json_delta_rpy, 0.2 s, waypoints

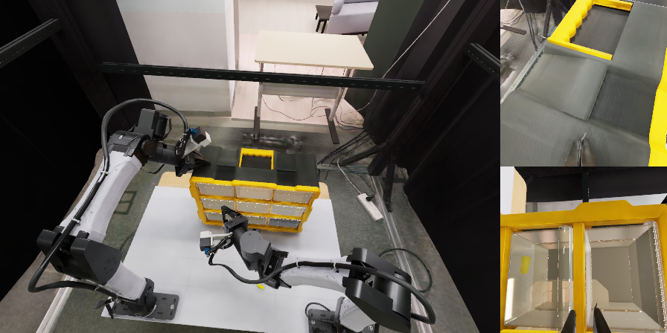R 248 80 220, 80 59 -7, 11 -2 99, 11. L 351 148 327, 32 -76 -57, -93 -36 -4, 0. Camera -86 -14 859, 63 4 -77, 9 -100 2

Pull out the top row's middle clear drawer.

{"right": {"position": {"x": 9.7, "y": -65.5, "z": 61.7}, "rotation": {"roll": 3.8, "pitch": -12.4, "yaw": -4.0}, "grip": 0.30}, "left": {"position": {"x": 0.6, "y": 1.8, "z": -9.7}, "rotation": {"roll": 1.3, "pitch": 2.1, "yaw": 0.4}}}
